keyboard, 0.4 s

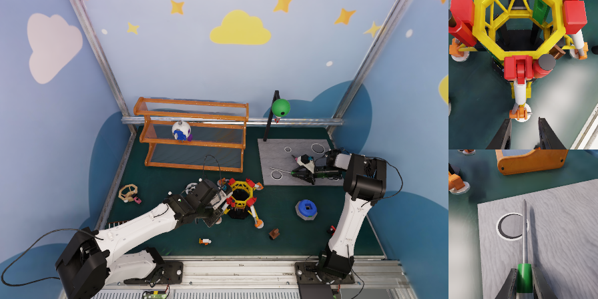R 363 848 559, -81 53 27, 31 -1 95, 16. L -7 763 330, 46 82 34, 63 -3 -78, 31. Camera 882, 2 77 64, 100 -2 0

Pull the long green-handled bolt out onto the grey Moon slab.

R> f3 w1 x15
